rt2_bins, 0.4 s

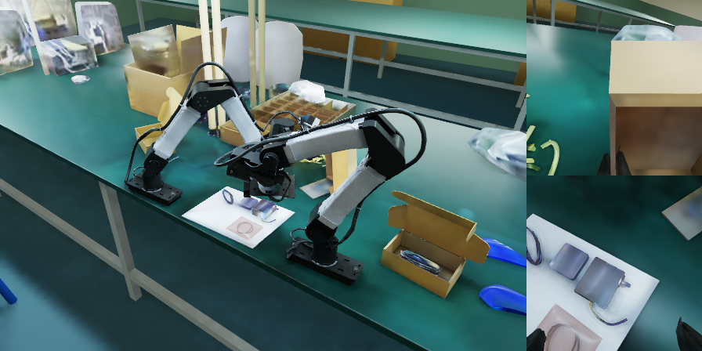R 59 -105 131, 61 34 -72, 50 -87 1, 91. L 404 -125 112, 76 -63 -14, -58 -77 27, 3. Camera -732 -579 785, 71 44 -55, 53 -85 0

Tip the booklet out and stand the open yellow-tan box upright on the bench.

0 128 128 128 128 128 128 1 111 166 132 148 177 145 254
